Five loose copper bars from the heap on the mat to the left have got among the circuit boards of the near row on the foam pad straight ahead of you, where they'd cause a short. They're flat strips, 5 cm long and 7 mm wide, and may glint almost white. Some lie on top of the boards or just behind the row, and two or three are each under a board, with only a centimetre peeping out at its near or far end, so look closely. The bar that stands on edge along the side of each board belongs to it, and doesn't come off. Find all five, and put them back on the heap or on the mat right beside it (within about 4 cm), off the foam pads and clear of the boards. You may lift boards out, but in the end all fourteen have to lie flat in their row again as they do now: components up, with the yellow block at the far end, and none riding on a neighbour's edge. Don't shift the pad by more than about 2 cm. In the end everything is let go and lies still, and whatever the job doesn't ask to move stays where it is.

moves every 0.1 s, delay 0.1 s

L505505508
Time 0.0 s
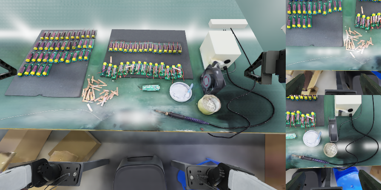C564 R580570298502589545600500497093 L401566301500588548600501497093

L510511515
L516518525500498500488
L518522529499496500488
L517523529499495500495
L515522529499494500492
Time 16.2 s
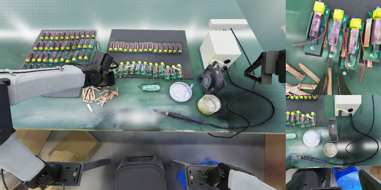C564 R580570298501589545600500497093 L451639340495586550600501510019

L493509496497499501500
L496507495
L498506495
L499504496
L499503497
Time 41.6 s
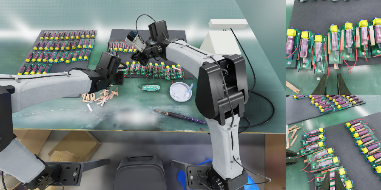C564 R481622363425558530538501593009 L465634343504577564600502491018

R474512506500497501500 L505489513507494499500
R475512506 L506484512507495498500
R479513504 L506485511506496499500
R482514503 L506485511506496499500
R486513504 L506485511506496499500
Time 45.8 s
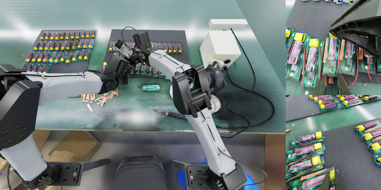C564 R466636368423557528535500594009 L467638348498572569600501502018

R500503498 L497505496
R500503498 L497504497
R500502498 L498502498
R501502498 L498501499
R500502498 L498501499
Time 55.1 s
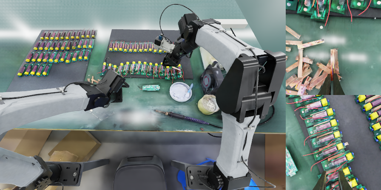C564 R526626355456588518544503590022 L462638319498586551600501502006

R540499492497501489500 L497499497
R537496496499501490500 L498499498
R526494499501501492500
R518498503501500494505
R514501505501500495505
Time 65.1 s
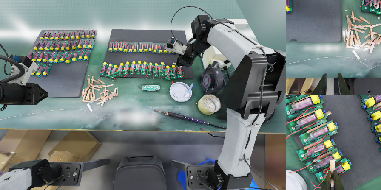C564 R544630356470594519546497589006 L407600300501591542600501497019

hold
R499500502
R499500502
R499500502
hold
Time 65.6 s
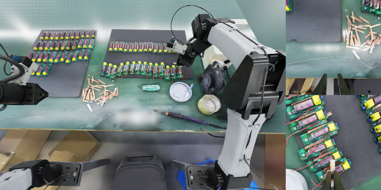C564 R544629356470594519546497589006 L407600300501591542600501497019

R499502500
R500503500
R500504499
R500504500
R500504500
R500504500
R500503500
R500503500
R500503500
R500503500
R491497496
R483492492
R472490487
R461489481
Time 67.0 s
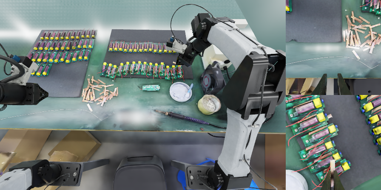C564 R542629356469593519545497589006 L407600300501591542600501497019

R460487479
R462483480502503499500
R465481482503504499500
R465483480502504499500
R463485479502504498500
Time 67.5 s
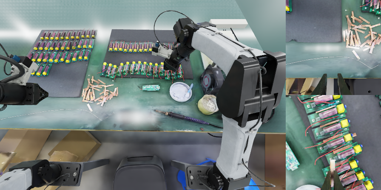C564 R525629349468593516543500590006 L407600300501591542600501497019

R463487479502504498500
R463487479502504498500
R464486480502505498500
R465486480502505499500
R465486480503505499500
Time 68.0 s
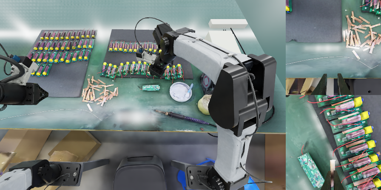C564 R507629340469594514542501591006 L407600300501591542600501497019

R465486480503505499500
R465486480503505499500
R465485481503504499500
R465485482503504499500
R464485484503505499500
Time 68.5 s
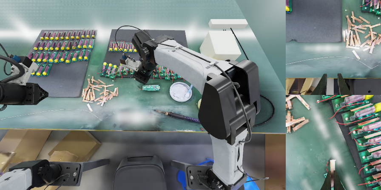C564 R491629331470594513542501591006 L407600300501591542600501497019

R462486486504505499500
R462491485503505499500
R463498484501505498500
R465504484500505497500
R466510485500505497500
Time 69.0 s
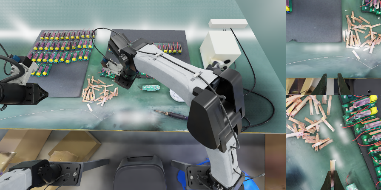C564 R474625324468594515542500591006 L407600300501591542600501497019

R466513485501505497500
R470514486501505498500
R481519491501504498500
R490521497502504498500
R495521501502504498500
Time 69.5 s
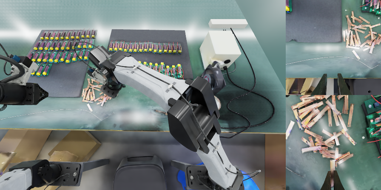C564 R460630317468594514542501591006 L407600300501591542600501497019

R500523499501504496500
R502525496500503496500
R503521495500503496500
R504519495500502496500
R503517496500502496500
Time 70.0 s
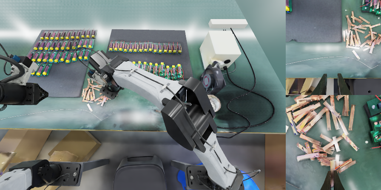C564 R459635318467593516544500590006 L407600300501591542600501497019

R503519496500502496500
R503520496500502496500
R504521495500502496500
R504517495500502496500
R505514495500502496500
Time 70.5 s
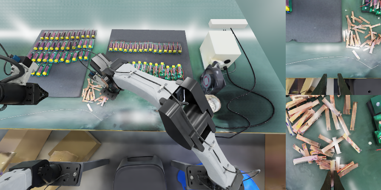C564 R458638318468593516544501590006 L407600300501591542600501497019

R504511496501502496500
R504511496501502496500
R504510496501502496500
R504510496501502496500
R503507497500501497500
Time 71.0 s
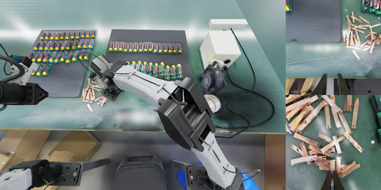C564 R459640317469594516545500589006 L407600300501591542600501497019

R502504499
R502502500
R501502500
R501502500
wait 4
R501501500500500500517
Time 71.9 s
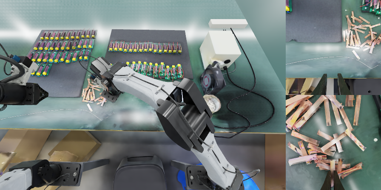C564 R459641317471594516546499589006 L407600300501591542600501497019

R501501500500500500517
R501501500500500500509
R501501501
R502501501
hold
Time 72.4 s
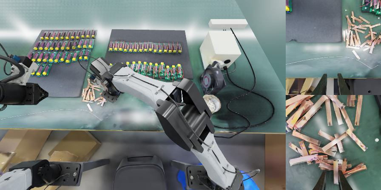C564 R459641316471594516545499589022 L407600300501591542600501497019

R503491499
R505481497
R514464500500503500500
R521446504501506501500
R525443518505513504500
R527440532508518508500
R525449530508517508500
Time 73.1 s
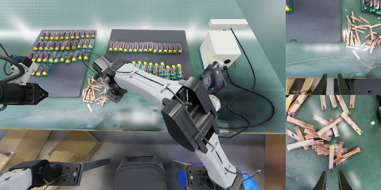C564 R467637316477596514551500586022 L407600300501591542600501497019

R527463530506518506500
R528472529505519505500
R522473524505516505500
R525470527506518506500
R527467530507520506500
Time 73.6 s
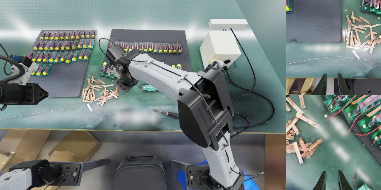C564 R478634326480596521569498573022 L407600300501591542600501497019

R523465527507517506500
R526466529507519506500
R528467530508520506500
R523467526507517506500
R527467528507518505500
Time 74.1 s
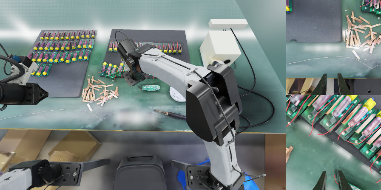C564 R489634335485595527583497555022 L407600300501591542600501497019

R528467531508519505500
R523466528508517505500
R525467531508518505500
R527466535509520505500
R522468531508517505500
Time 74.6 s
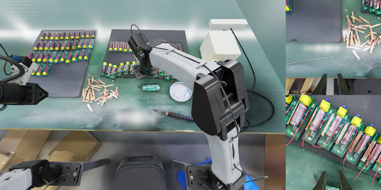C564 R500633343491594532593497536022 L407600300501591542600501497019

R526473532507519504500
R529479532506520503500
R524483528505517503500
R526489529504517502500
R523491529504516502500
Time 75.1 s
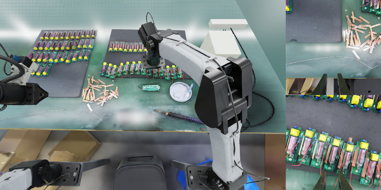C564 R510629353496593538599498514022 L407600300501591542600501497019

R521491529505515503500
R518490523505512502500
R512491520504508502500
R507492518504505502500
R504494517504504501500
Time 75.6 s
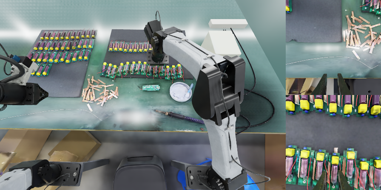C564 R516632360501592538600499500022 L407600300501591542600501497019

R504494515504503501500
R505492515504503501500
R505490515504503502500
R505489516505503502500
R505490516505502502500
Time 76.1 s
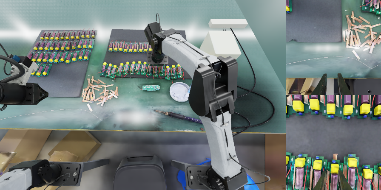C564 R517636363502593538600499498022 L407600300501591542600501497019

R503489514505502501500
R502487513505502501500
R502485512505501502500
R502483511505501502500
R502483511504501502500
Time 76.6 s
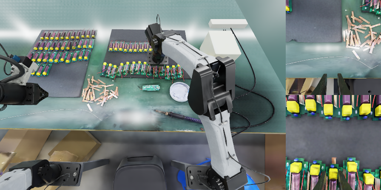C564 R517638364503592538600498497022 L407600300501591542600501497019

R502483510504501502500
R502487507503501501500
R502493503
R500494501
R500496501
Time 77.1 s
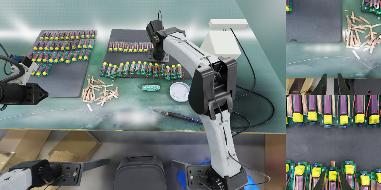C564 R518635367502591541600500496022 L407600300501591542600501497019

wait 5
R498502497
R496505495499500500500
R496506494
R496508494
R497511493498500499500
R498513493
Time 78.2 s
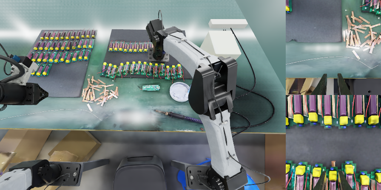C564 R518635367502591541600500495022 L407600300501591542600501497019

R498514494497500498500
R498514493497500498500
R498515494497500498500
R498514495497500499500
R497514495497500499500
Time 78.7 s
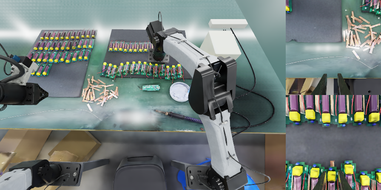C564 R518636366503592540600499495022 L407600300501591542600501497019

R497513495
R497512496
R497511496
R497510496
R497509496
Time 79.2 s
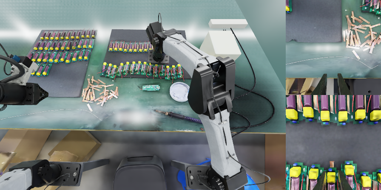C564 R519637366503592539600499495022 L407600300501591542600501497019

R497506497
R497504497
R497503497
R498502498
R500502498
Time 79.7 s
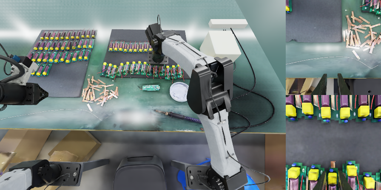C564 R518639365503592538600499495022 L407600300501591542600501497019

R501502499
R501502499
R501502499
R501502499
R501502499
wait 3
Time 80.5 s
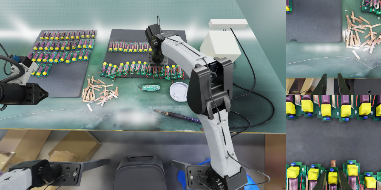C564 R518639365503593538600498495022 L407600300501591542600501497019

hold
R500500500500500500488
R500500500500500500488
R500500500500500500494
hold
hold
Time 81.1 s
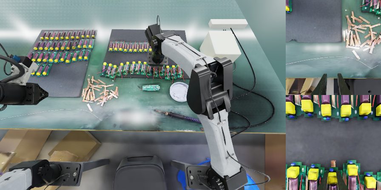C564 R518639365504593538600498495014 L407600300501591542600501497019

hold
R500498500501500500506
R500497500
R500495500
R500494500502500501500
R500492500
R500491500
R500491495
R500491490
R499492486
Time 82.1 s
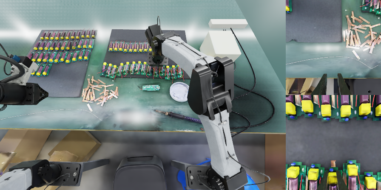C564 R518639365503592539600499495015 L407600300501591542600501497019

R499493482
R497492481
R496492482
R495492486
R495493488
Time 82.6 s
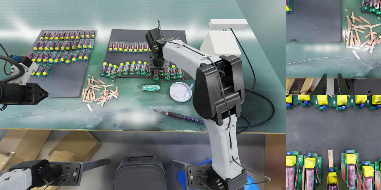C564 R519639359504592540600498494015 L407600300501591542600501497019

R495493488
R495494486
R494496486499498501500
R494498488498498501500
R494498490497498501500
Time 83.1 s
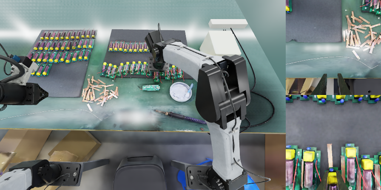C564 R519640357505591540600498494014 L407600300501591542600501497019

R494498491498498501500
R494497492
R494498492498498501500
R494498491497498501500
R494498491497498501500
R494497493
R495497495
R496497498
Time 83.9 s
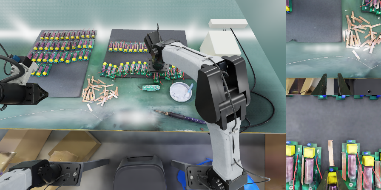C564 R518640355505592539600497494014 L407600300501591542600501497019

R497497498
R497497499
R497496499
R498496500
R498496501
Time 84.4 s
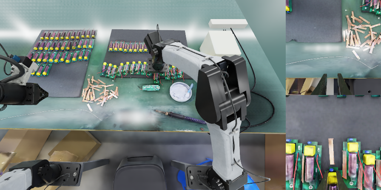C564 R518640355505592538600497495014 L407600300501591542600501497019

R498496502
R499497502
R499497502
R499497502
R500497502501500500514
R500497502501500500505
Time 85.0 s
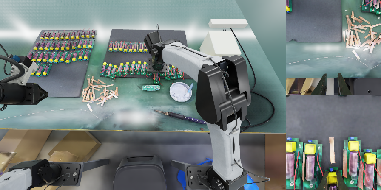C564 R518640354504593537600498495017 L407600300501591542600501497019

R500496503
R504496505503502499500
R505496506503502499500
R505497505502502499500
R505497504
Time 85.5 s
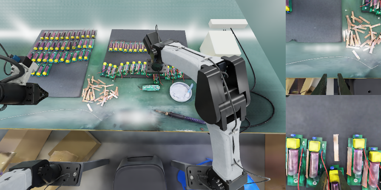C564 R516640353502593536600499496020 L407600300501591542600501497019

R507493508
R507490511
R506488516
R506488521503500500500
R508498524
R509510522499498498500
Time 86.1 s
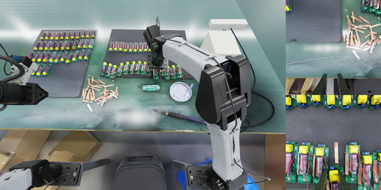C564 R516633358501591540600501495020 L407600300501591542600501497019

R509519521497497497500
R508523519497497497500
R507522518497497498500
R506520517497497499500
R505518513497497499500
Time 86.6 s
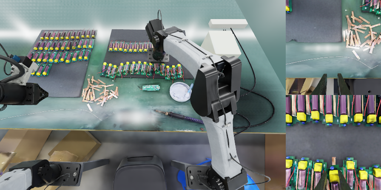C564 R518633366502591542600499497020 L407600300501591542600501497019

R504523508497497499500
R503526504497497499500
R502526503496498500500
R503529500495498499500
R503532499495498499500
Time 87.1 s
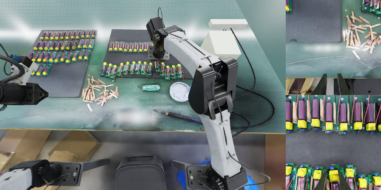C564 R518633369502590544600499498020 L407600300501591542600501497019

R503532500495498500500
R504533498495499499500
R505534496494499499500
R505533495493499499500
R505530496494499499500
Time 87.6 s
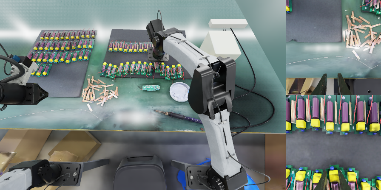C564 R518635369501590544600499498020 L407600300501591542600501497019

R504528497494499499500
R504528496494499499500
R504528497494499499500
R504523497495499499500
R503514498497499500500
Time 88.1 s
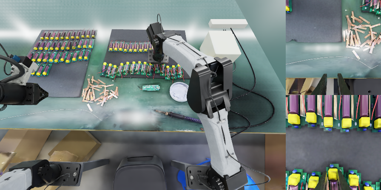C564 R518639369502591542600499498020 L407600300501591542600501497019

R502511498
R502511498
R502510497
R502510497
R502510497
R502509497
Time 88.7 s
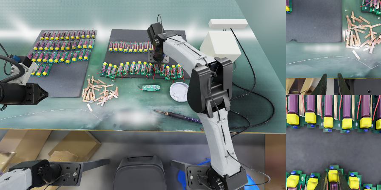C564 R518639369501591542600500499020 L407600300501591542600501497019

R501509497
R501508497
R501507497
R501507497498500499490
R501507496498500499490
R500507496498500499495
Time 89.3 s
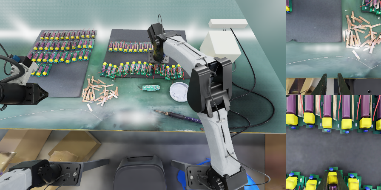C564 R519640370501591542600500499015 L407600300501591542600501497019

R500507496
R500507496
R500505496498500499506
R500502497
R500500497
R500497499500500500500
R500495500
R500494498
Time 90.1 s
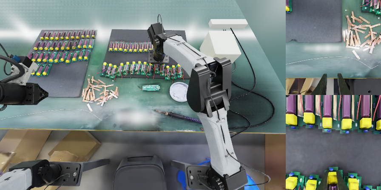C564 R519640370501591542600499499014 L407600300501591542600501497019

R499491498
R497489498501500500500
R496489493502501501500
R495490488502502501500
R494491481501503500500
R495491476500504500500
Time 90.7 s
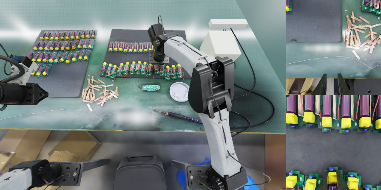C564 R519640369500590543600500499014 L407600300501591542600501497019

R494491474500504499500
R493491473499504499500
R492492474499504499500
R491492475500504500500
R490492478500503500500
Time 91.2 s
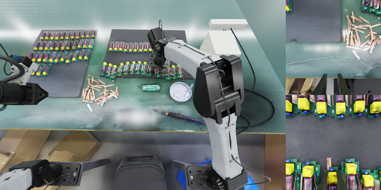C564 R520640363503590543600499494015 L407600300501591542600501497019

R490493479
R490493481499502501500
R489494480
R489494482498501501500
R489496482496500501500
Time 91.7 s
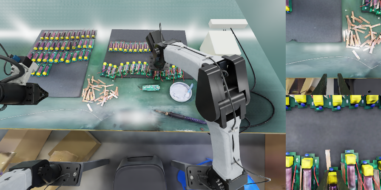C564 R520640359505590543600499491015 L407600300501591542600501497019

R489498482495499501500
R489498483495499501500
R489497484496499501500
R489497486497499501500
R489497486497499501500
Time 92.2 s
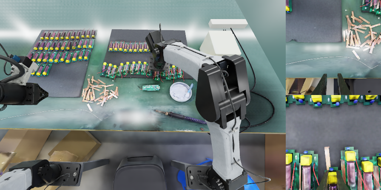C564 R520640358506591541599498490015 L407600300501591542600501497019

R489497486
R489497486
R489497487
R489497487
R489495487
R489492487499499501500
R489490487
R489488487500499502500
R488488487
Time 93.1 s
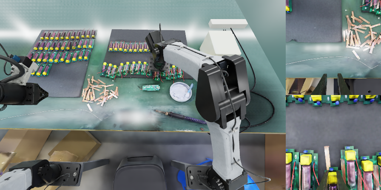C564 R520640358506591541599498490015 L407600300501591542600501497019

R488488488
R488488489
R488488489
R489488489
R489488489
R489488493
